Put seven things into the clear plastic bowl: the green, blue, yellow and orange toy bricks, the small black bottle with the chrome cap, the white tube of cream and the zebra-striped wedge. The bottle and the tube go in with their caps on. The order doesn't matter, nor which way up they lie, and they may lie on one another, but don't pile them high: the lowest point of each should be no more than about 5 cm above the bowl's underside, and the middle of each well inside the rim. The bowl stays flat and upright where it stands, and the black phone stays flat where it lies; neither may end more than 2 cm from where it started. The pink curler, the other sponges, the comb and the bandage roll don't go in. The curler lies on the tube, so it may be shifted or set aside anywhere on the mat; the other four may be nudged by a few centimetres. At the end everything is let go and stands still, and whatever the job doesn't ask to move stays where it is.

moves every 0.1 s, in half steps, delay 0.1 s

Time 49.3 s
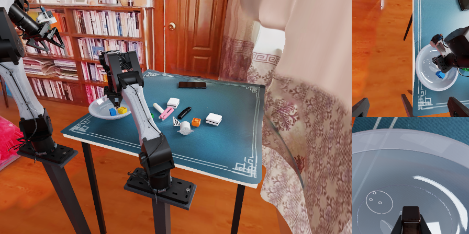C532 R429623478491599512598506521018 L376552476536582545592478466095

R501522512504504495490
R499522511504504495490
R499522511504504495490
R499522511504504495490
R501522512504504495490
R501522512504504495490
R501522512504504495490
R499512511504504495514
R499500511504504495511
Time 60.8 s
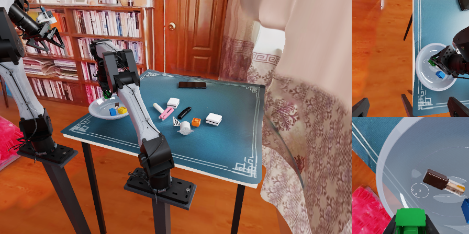C532 R418611481485596524548528417031 L376552476536582545592478466095

R485554508496506498490
R489544504
R493538501
R493524501
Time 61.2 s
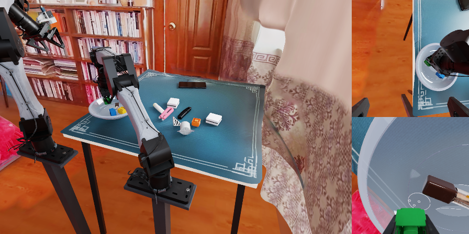C532 R418621480487597520546524414031 L376552476536582545592478466095

R493520501
R490502506505500503490
R493504505
R493504505
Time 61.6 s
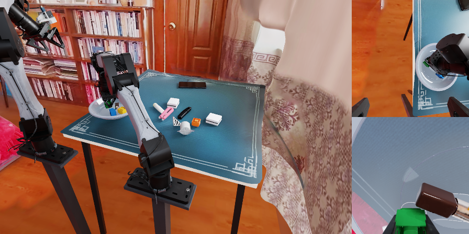C532 R419623480487597520546524414031 L376552476536582545592478466095

R496510505
R498514504503500499490
R501520503501500498490
R501520503
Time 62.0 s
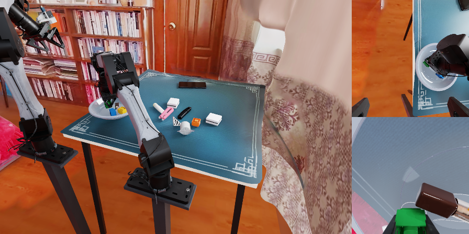C532 R419623480487597521546525415031 L376552476536582545592478466095

R501518503
R501520503
R499518502
R499520502
R499518502
R501520503
R499520502
R501518503
R499510502499500497514
R499502502499500497511
R499474502501500498510
R500442504
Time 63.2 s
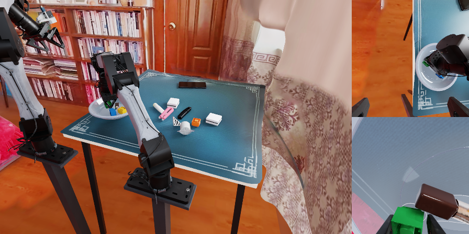C532 R419623480487597521546524414041 L376552476536582545592478466095

R505418503506498501500
R511410496508496502500
R535428479500490496510
R551416473498486495510
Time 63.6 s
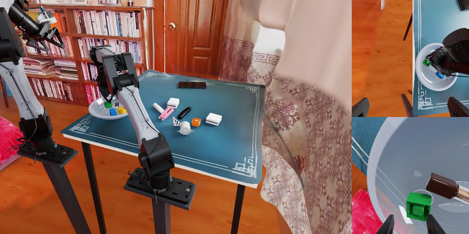C532 R419614480487597521547525415048 L376552476536582545592478466095

R569414471496482494506
R582422468493482492500
R586444464493480492500
R582460459494478495500
